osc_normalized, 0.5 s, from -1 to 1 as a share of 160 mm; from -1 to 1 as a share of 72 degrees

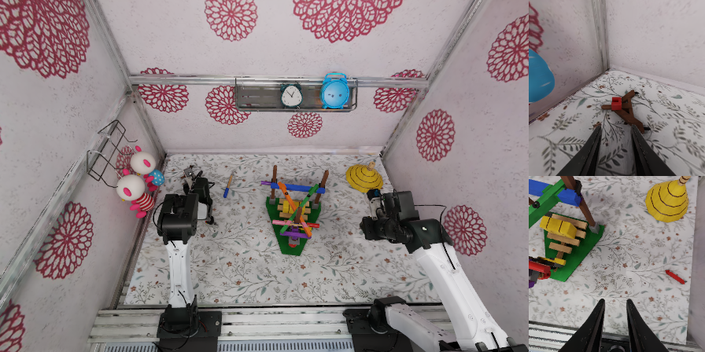R 248 -273 205, 49 6 -87, 13 -99 0, 29. L 564 397 36, 81 53 -26, 55 -84 -1, 39. Camera -93 83 909, 62 -3 -79, -2 -100 2

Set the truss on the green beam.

[0.000, 0.000, 0.000, 0.000, 0.000, 0.000, 0.35, 0.113, 0.049, -0.057, 0.007, 0.002, -0.028, 0.14]
